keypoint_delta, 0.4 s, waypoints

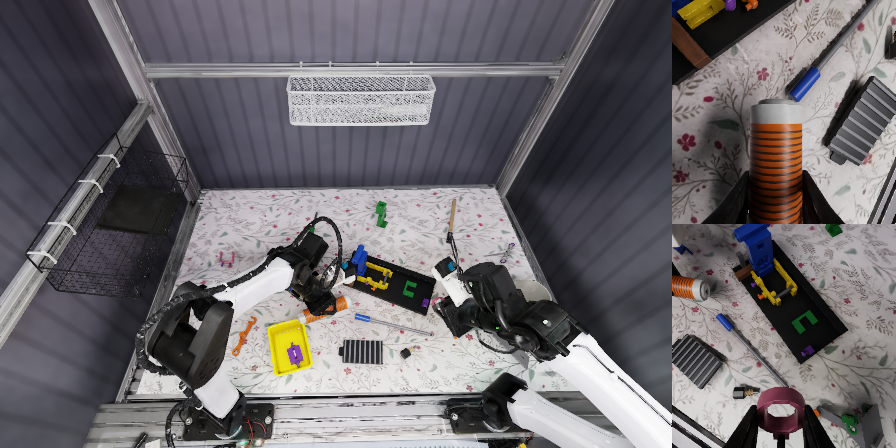R 242 684 320, -31 79 52, 86 -1 52, 34. L -18 799 372, 43 90 -1, 44 -22 -87, 37. Camera 872, 0 78 63, 100 0 0

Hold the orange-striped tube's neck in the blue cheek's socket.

R462494497536511504469504477 L508491501491500510514492437
